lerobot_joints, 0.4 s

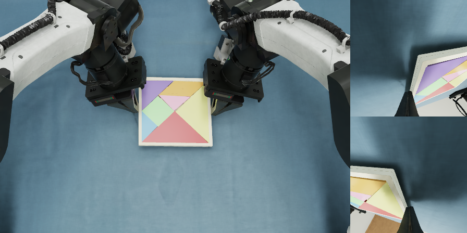R joints 28 121 84 -63 -26 29, 274 -80 23, -34 31 -89, -11 -95 -29, 0. L joints -30 120 84 -61 26 -32, 276 69 31, -31 -33 -89, 13 -94 31, 0. Camera 2 1 853, 30 -1 -96, 0 -100 1
{"right_j1.pos": 28.2, "right_j2.pos": 121.4, "right_j3.pos": 84.1, "right_j4.pos": -62.6, "right_j5.pos": -25.9, "right_j6.pos": 29.3, "right_grip.pos": 0, "left_j1.pos": -29.6, "left_j2.pos": 119.6, "left_j3.pos": 84.0, "left_j4.pos": -60.9, "left_j5.pos": 25.8, "left_j6.pos": -32.4, "left_grip.pos": 0}

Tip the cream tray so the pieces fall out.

{"right_j1.pos": 30.1, "right_j2.pos": 114.9, "right_j3.pos": 83.1, "right_j4.pos": -55.5, "right_j5.pos": -26.6, "right_j6.pos": 32.2, "right_grip.pos": 0, "left_j1.pos": -30.9, "left_j2.pos": 114.1, "left_j3.pos": 81.7, "left_j4.pos": -54.2, "left_j5.pos": 26.7, "left_j6.pos": -33.1, "left_grip.pos": 0}
